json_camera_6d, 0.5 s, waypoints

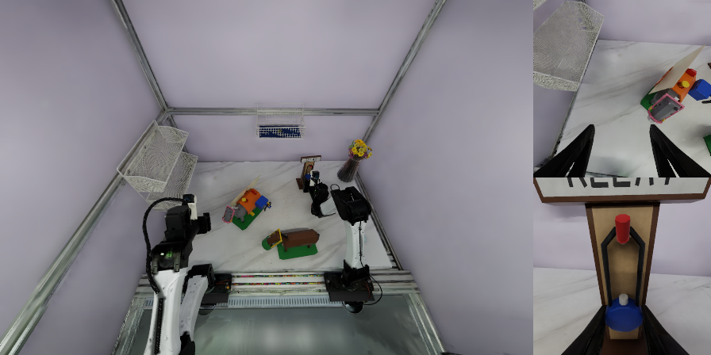R 248 -2 1041, -15 -71 69, 99 -10 11, 41. L -274 156 700, -10 -19 98, 99 -8 8, 71. Camera 892, 1 -63 -77
{"right": {"position": [0.248, -0.002, 1.041], "rotation": [0.005, -0.698, -0.716, 0.989, -0.102, 0.107], "gripper": 0.041}, "left": {"position": [-0.274, 0.156, 0.700], "rotation": [-0.065, -0.978, -0.196, 0.993, -0.083, 0.085], "gripper": 0.071}}

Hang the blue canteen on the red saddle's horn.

{"right": {"position": [0.248, 0.025, 0.990], "rotation": [-0.001, -0.713, -0.701, 0.988, -0.109, 0.109], "gripper": 0.000}, "left": {"position": [-0.274, 0.156, 0.700], "rotation": [-0.065, -0.978, -0.197, 0.993, -0.083, 0.085], "gripper": 0.071}}
